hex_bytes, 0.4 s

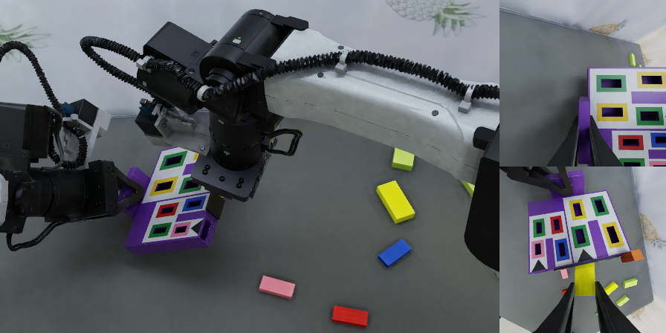R -17 657 451, -4 98 21, 38 -17 91, 27. L -156 750 493, 62 66 43, 78 -58 -23, 12. Camera 808, 0 81 58, 100 0 0

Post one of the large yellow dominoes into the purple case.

84C86F82E8747FA784FFF7FE7E97F78068017E2FFF
